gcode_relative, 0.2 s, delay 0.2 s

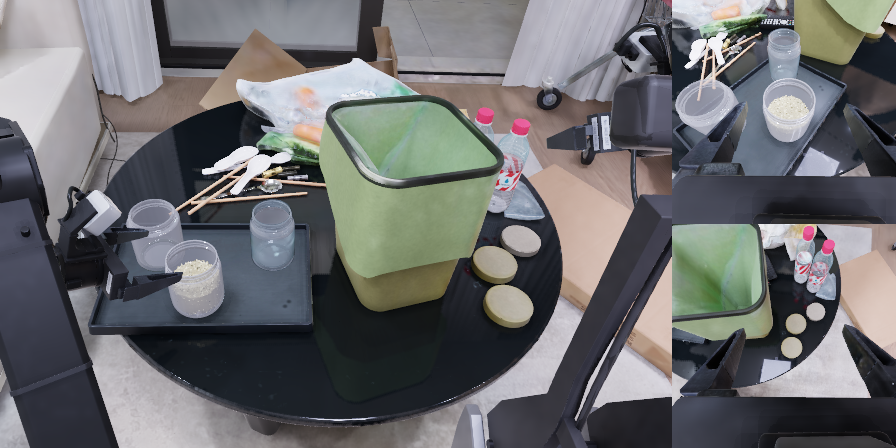R 417 -156 369, 74 18 -65, 23 -97 0, 100. L 392 407 159, 60 -72 -36, -77 -64 0, 100. Camera -130 191 719, 73 -5 -68, -1 -100 6

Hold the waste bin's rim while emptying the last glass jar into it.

T1 G91 G1 X0.0 Y0.0 Z0.0 A0.0 B0.0 C0.0 S101.0
T2 G91 G1 X-4.3 Y4.8 Z21.3 A1.1 B1.0 C-0.4 S101.0
